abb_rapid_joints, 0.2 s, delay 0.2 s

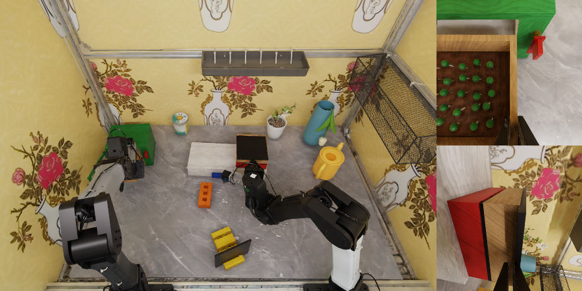R joints 44 112 50 47 48 -79, 426 -71 132, 98 -9 -17, 17 0 98, 4. L joints 12 94 65 -28 3 7, 405 382 114, 53 6 -84, 8 -100 -2, 7. Camera -130 61 894, 65 0 -76, 0 -100 0
T_ROB_R: MoveAbsJ [43.5,112.4,50.3,46.9,47.6,-79.1], vmax, fine, tool0;
T_ROB_R: g_MoveTo 3.6;
T_ROB_L: MoveAbsJ [11.6,94.2,64.5,-27.9,3.0,6.5], vmax, fine, tool0;
T_ROB_L: g_MoveTo 6.8;

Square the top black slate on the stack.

T_ROB_R: MoveAbsJ [42.3,114.3,53.3,47.2,47.7,-79.0], vmax, fine, tool0;
T_ROB_R: g_MoveTo 2.7;
T_ROB_L: MoveAbsJ [11.7,94.8,64.7,-28.0,3.0,6.6], vmax, fine, tool0;
T_ROB_L: g_MoveTo 0.0;
